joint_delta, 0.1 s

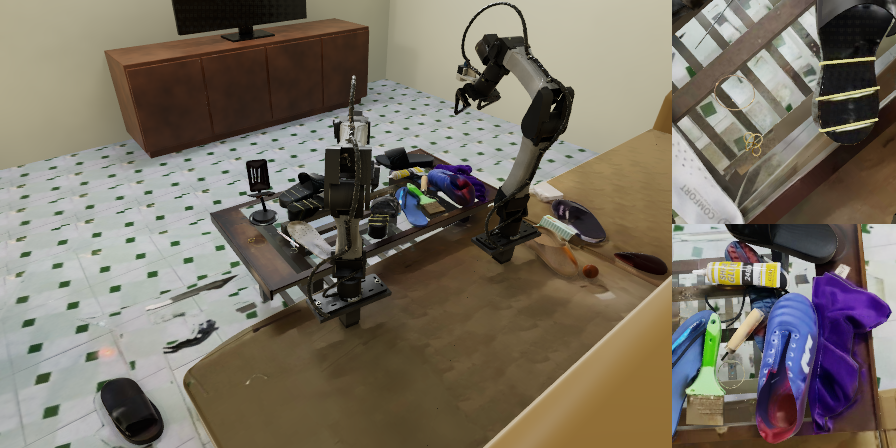R joints -12 78 99 -82 -7 -11, 287 -321 318, 49 2 -87, 1 -100 -1, 93. L joints -33 66 61 -61 2 3, 218 134 187, 33 -25 -91, -59 -81 1, 89. Camera -754 717 826, 73 -39 -56, -47 -88 -1

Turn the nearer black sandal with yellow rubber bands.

L432533441606493490499
